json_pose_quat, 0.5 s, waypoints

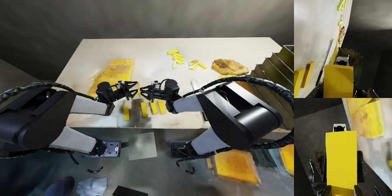R 313 30 141, 27 95 -12, -28 -4 -96, 28. L 348 58 138, 54 -84 -12, 28 4 96, 58. Camera 45 -15 571, 46 1 -89, 0 -100 -1
{"right": {"position": [0.313, 0.030, 0.141], "rotation": [0.662, -0.722, 0.201, -0.005], "gripper": 0.028}, "left": {"position": [0.348, 0.058, 0.138], "rotation": [0.656, 0.684, 0.302, 0.103], "gripper": 0.058}}

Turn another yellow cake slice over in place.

{"right": {"position": [0.313, 0.031, 0.144], "rotation": [0.665, -0.721, 0.195, -0.007], "gripper": 0.021}, "left": {"position": [0.347, 0.056, 0.136], "rotation": [0.655, 0.686, 0.301, 0.101], "gripper": 0.060}}
